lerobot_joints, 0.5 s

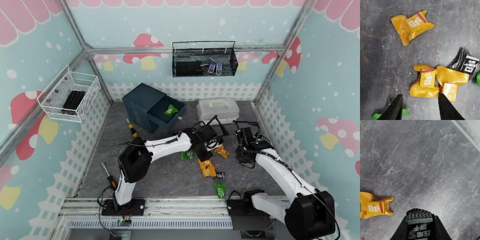R joints 11 63 44 -53 22 48, 232 -322 111, 35 -32 -88, -65 -76 2, 30. L joints -59 115 92 -43 5 11, 240 -112 96, 14 -39 -91, -94 -35 1, 48. Camera -136 30 859, 63 0 -78, 0 -100 0
{"right_j1.pos": 11.3, "right_j2.pos": 62.9, "right_j3.pos": 43.7, "right_j4.pos": -52.6, "right_j5.pos": 21.8, "right_j6.pos": 47.5, "right_grip.pos": 32, "left_j1.pos": -59.0, "left_j2.pos": 115.0, "left_j3.pos": 92.4, "left_j4.pos": -43.5, "left_j5.pos": 4.9, "left_j6.pos": 10.9, "left_grip.pos": 52}

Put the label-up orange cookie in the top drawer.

{"right_j1.pos": 3.8, "right_j2.pos": 56.7, "right_j3.pos": 43.6, "right_j4.pos": -45.3, "right_j5.pos": 9.1, "right_j6.pos": 14.4, "right_grip.pos": 0, "left_j1.pos": -60.0, "left_j2.pos": 116.1, "left_j3.pos": 91.7, "left_j4.pos": -42.9, "left_j5.pos": 5.3, "left_j6.pos": 11.8, "left_grip.pos": 52}
